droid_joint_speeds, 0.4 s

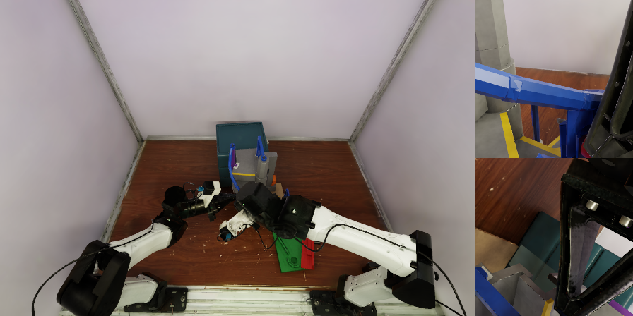R joints 63 83 79 -43 21 -84, 231 31 245, 58 41 -70, 42 58 70, 15. L joints -23 75 27 48 52 2, 263 56 224, 28 -96 0, -96 -28 -2, 0. Camera -110 35 874, 64 1 -77, 2 -100 0

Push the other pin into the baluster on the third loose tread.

[0.01, -0.05, 0.02, -0.11, 0.05, 0.04, 0.65, 0.09, -0.05, -0.04, -0.02, 0.11, 0.00, 1.00]
